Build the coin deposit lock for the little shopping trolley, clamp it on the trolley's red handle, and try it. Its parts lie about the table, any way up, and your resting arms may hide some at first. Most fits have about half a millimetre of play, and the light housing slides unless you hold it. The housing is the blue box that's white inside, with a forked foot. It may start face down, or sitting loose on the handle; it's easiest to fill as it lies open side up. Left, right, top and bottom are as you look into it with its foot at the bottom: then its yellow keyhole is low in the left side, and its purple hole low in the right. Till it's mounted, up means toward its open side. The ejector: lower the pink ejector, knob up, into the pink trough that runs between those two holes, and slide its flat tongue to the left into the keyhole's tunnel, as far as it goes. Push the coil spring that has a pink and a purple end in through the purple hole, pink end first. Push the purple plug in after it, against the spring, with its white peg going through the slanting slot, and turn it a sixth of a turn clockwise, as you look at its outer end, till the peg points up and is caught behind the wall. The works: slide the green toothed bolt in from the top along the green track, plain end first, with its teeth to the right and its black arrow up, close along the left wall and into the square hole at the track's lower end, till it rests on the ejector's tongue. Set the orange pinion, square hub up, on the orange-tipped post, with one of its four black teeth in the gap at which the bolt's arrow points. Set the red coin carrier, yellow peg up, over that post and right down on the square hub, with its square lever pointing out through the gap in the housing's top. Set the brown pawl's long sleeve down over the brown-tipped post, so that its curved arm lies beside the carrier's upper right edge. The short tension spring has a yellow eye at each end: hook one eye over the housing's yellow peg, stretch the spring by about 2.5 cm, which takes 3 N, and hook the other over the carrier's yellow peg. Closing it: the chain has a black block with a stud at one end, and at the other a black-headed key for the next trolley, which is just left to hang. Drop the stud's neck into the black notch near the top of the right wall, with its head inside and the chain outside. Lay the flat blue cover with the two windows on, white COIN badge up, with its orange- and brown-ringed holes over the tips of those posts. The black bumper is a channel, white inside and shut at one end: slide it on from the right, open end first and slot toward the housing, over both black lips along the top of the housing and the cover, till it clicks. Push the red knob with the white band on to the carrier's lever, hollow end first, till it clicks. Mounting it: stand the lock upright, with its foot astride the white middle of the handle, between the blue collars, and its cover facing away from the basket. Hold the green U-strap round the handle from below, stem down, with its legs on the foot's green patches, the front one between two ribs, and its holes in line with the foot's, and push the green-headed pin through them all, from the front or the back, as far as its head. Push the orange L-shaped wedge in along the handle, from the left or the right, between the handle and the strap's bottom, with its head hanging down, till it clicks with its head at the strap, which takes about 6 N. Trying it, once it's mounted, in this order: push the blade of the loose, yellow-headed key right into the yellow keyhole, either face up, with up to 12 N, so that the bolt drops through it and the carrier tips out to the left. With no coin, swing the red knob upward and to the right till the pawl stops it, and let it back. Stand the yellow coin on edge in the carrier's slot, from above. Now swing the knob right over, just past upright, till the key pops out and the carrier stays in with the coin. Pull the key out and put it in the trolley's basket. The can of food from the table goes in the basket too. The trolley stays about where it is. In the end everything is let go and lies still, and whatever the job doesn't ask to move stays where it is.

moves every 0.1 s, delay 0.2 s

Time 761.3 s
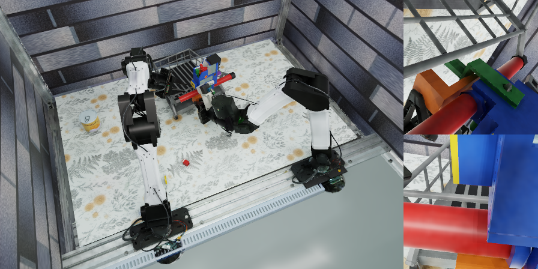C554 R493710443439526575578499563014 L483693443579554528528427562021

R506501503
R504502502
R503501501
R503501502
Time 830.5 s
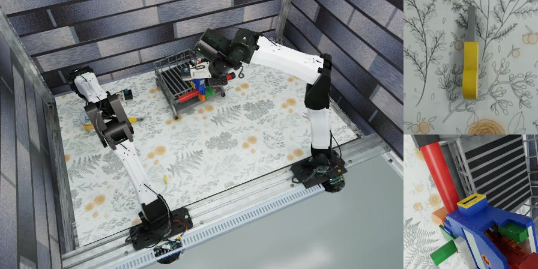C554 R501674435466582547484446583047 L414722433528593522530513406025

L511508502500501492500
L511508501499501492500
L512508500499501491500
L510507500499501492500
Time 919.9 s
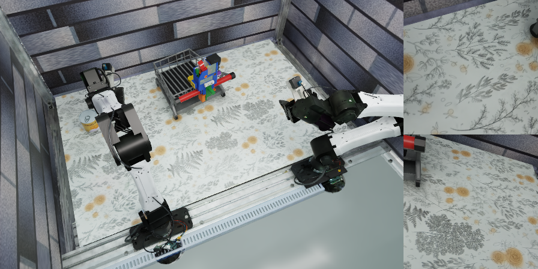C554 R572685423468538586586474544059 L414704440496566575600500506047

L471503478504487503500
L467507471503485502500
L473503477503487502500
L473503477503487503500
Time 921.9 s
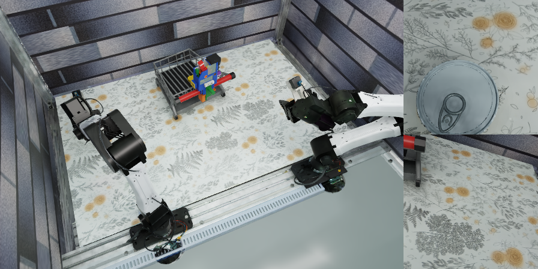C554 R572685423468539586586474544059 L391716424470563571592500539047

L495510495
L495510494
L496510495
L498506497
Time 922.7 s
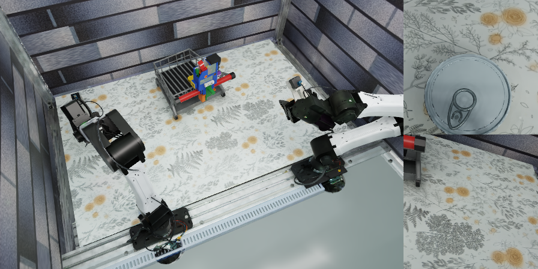C554 R572685423468539586586474544059 L390718423468563570591501541047

hold
L501500500500500500540
L501500500500500500540
L501500500500500500525
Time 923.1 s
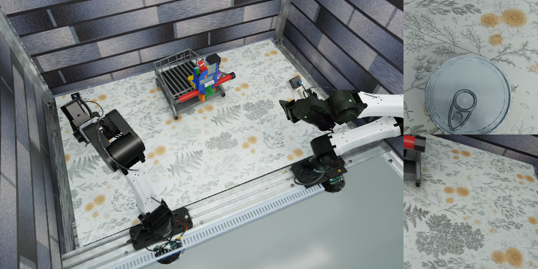C554 R572685423468539586586474544059 L390718423468563570591501541065

hold
hold
hold
hold
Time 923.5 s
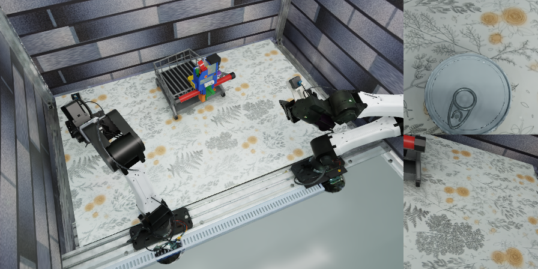C554 R572685423468539586586474544059 L390718423468564570591501541090

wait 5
L495506510
L491512517501499501500
L488514520
L489512522
L490505521502500502500
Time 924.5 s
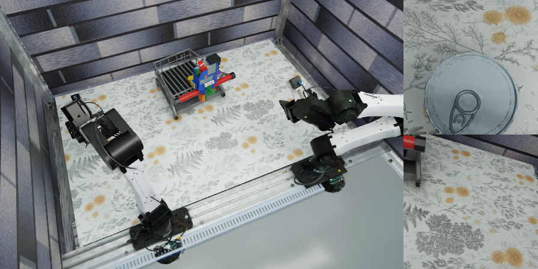C554 R572685423468539586586474544059 L388723425468565569591500542090

L490501521503501502500
L491501518502501502500
L494501514
L496501512
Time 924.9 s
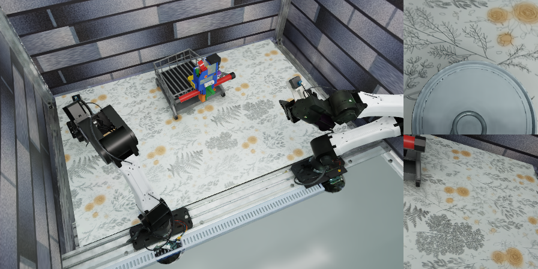C554 R572685423468539586586474544059 L386726429467564569591501542090

L496501512
L495502513
L495502514
L496502513
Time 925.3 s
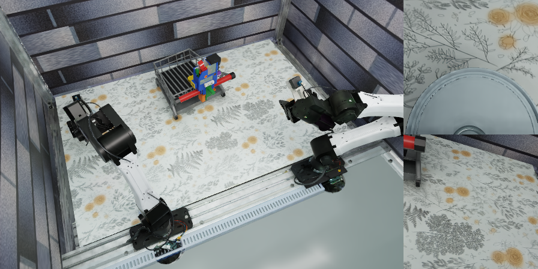C554 R572685423468539586586474544059 L385728430468564569591501542090

L497500511
L497498509
L497497508
L497497508
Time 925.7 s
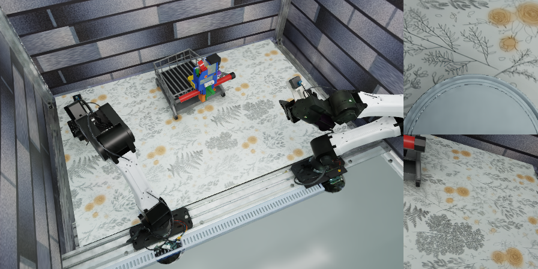C554 R572685423468539586586474544059 L385729432468564570591501542090

L498498506
L499499503
hold
hold
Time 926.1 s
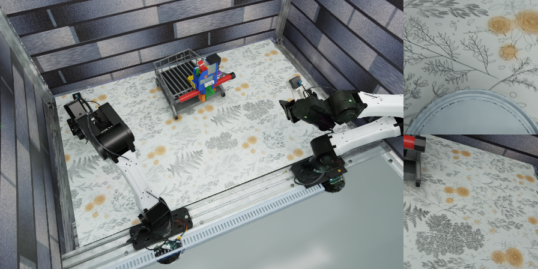C554 R572685423468539586586474544059 L384729434467563570591501541090

hold
hold
L500501500499500499466
L500501500499500499466
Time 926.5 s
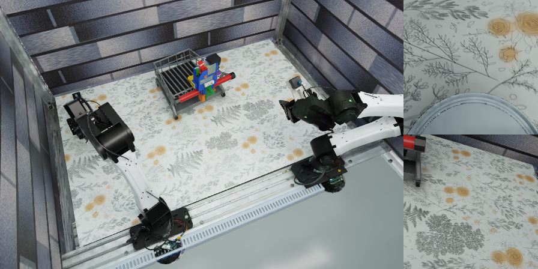C554 R572685423468539586586474544059 L384728434467563570591501541090

L501501499499500499481
L501501498500500499486
L501501498500500499486
L501501498500500499486
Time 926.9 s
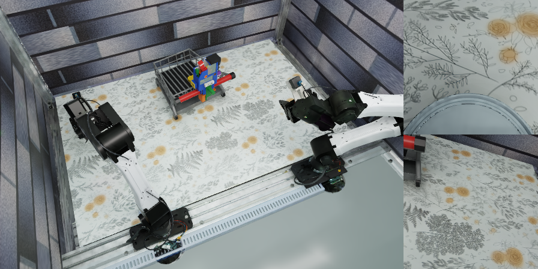C554 R572685423468539586586474544059 L384728434467563570591501541071

L501501498
L501502498
L501501499
L502501499
L502501499
L502501499
L502501499
L502501499
L502501499
L502501499
L502501499
L502501499
L502501499
L502501499
L502501499
L502501499
L502501499
L502501499
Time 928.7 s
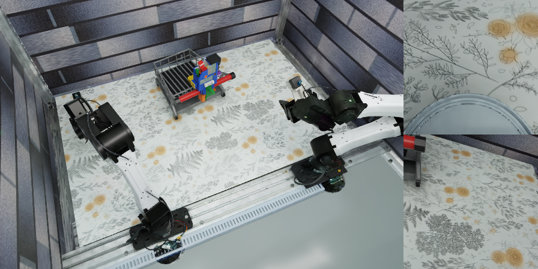C554 R572685423468539586586474544059 L384728434467563571591501541071

L502501499
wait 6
L502486500
L502470500
L510449504
L514430511
L507432517504500506490
L507418525508500510490
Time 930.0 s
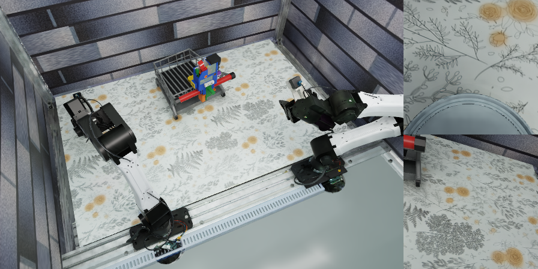C554 R572685423468539586586474544059 L390726431474571566591495541071

L495431521509498511490
L500424521509497511490
L506427528509500512490
L502434527510500512490
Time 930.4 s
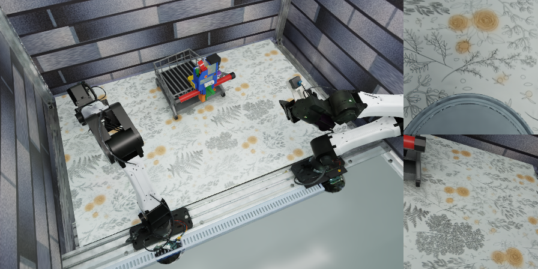C554 R572685423468539586586474544059 L397715434477572565592494539071

L505435532511502513490
L506439532511502512490
L501443530511501512490
L506442535512502512490
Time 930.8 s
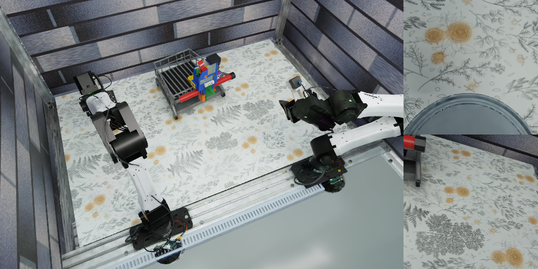C554 R572685423468539586586474544059 L404708439480573565593494535071

L511444537512503511490
L516445540511504511490
L509450536511502511490
L509456536511502510490
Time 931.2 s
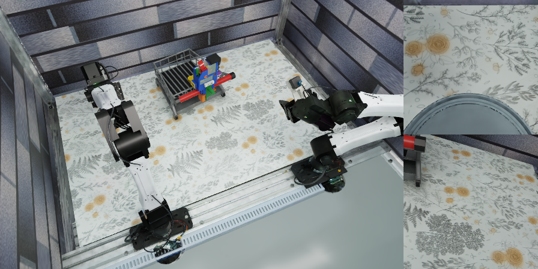C554 R572685423468539586586474544059 L412702445483572567595495529071

L511462536510502509490
L516464540509503508490
L511464536510502509490
L514462536511503509490
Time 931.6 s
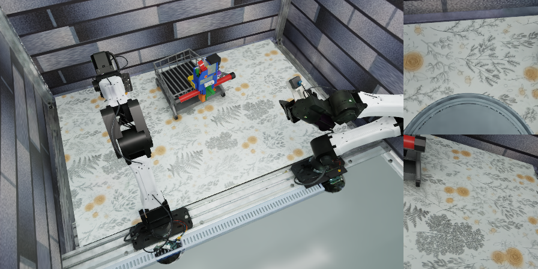C554 R572685423468539586586474544059 L420697451487572568597495524071

L515462536511503508490
L520460540511503508490
L514462537512502508490
L517464535512502508490
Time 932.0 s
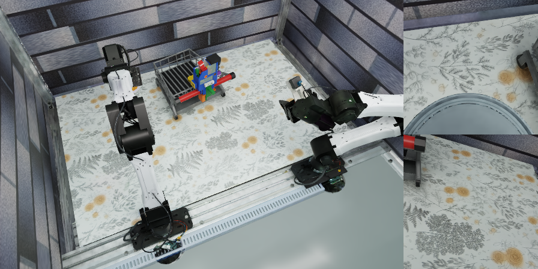C554 R572685423468539586586474544059 L430695458491572569598496517071

L518465535512502507490
L523464539512503507490
L516464535512502507490
L520464534512503507490
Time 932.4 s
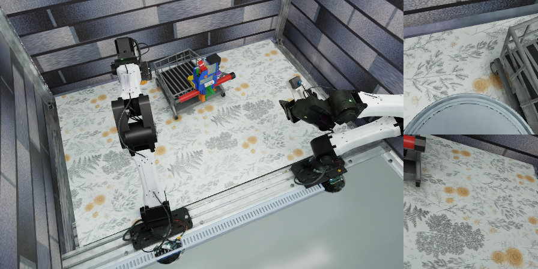C554 R572685423468539586586474544059 L439693463495572569599496512071

L521465534512503506490
L526465537513504506490
L520467534513502506490
L523469532512503506490
